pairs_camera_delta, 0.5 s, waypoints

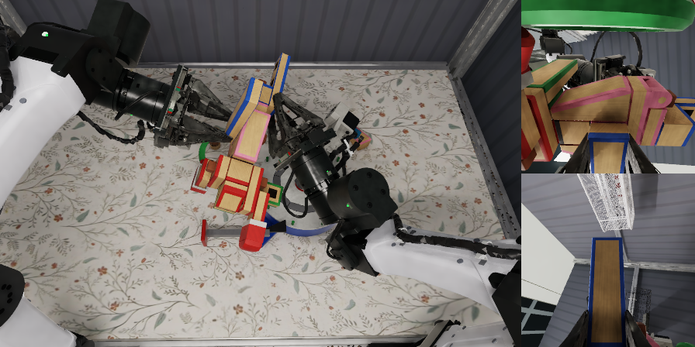R 24 -104 520, -49 -87 8, -31 25 92, 31. L -48 -66 487, 93 30 22, 22 -92 34, 31. Camera 709, 2 -49 -87

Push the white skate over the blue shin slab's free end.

R: position x=-1 y=+3 z=+7 rotation rx=-1.6 ry=+0.6 rz=-0.4 grip=+16 | L: position x=+0 y=-3 z=-5 rotation rx=+2.0 ry=+1.1 rz=+0.0 grip=-31
